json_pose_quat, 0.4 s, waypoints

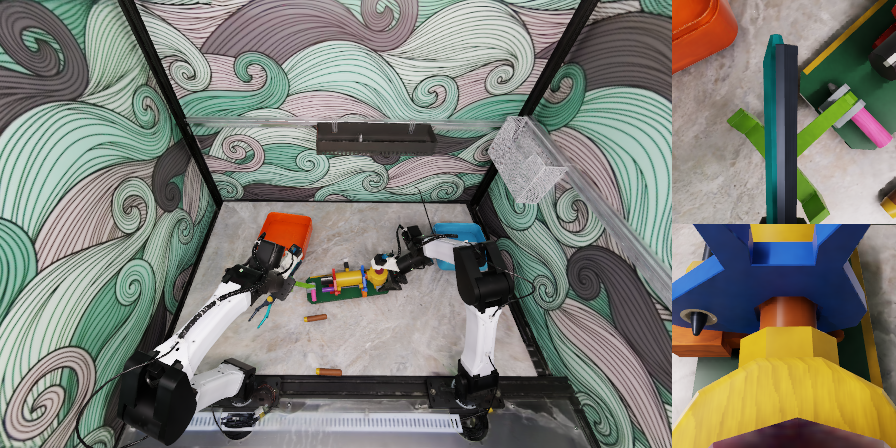R 343 -95 31, -12 75 -66, 99 16 0, 82. L 270 207 137, 47 -17 -87, -53 -84 -12, 12. Camera -135 54 887, 65 0 -76, 1 -100 1
{"right": {"position": [0.343, -0.095, 0.031], "rotation": [0.315, -0.591, -0.692, -0.270], "gripper": 0.082}, "left": {"position": [0.270, 0.207, 0.137], "rotation": [0.013, 0.923, -0.286, 0.258], "gripper": 0.012}}

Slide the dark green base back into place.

{"right": {"position": [0.363, -0.133, 0.022], "rotation": [0.283, -0.585, -0.717, -0.252], "gripper": 0.071}, "left": {"position": [0.270, 0.206, 0.137], "rotation": [0.013, 0.923, -0.285, 0.258], "gripper": 0.000}}
